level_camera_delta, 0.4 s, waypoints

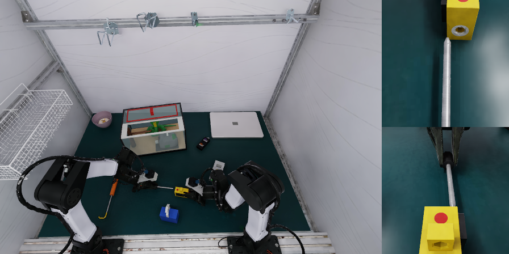R -40 824 341, -92 35 15, 16 0 99, 26. L -190 833 375, 78 62 -8, -13 3 -99, 16. Camera 856, -1 74 67, 100 2 0

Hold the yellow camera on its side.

R500500500500500500474 L449466495497498495484
